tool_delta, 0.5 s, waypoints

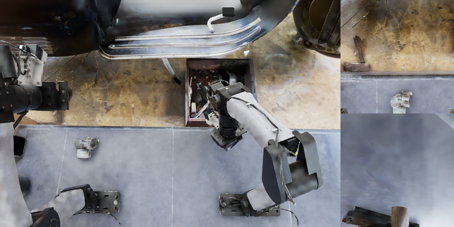R 194 816 142, 15 91 -39, 85 8 53, 15. L -314 578 240, 1 89 46, 100 1 -3, 92. Camera 885, 0 95 30, 100 0 0

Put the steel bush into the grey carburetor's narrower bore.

R568386477501550458494
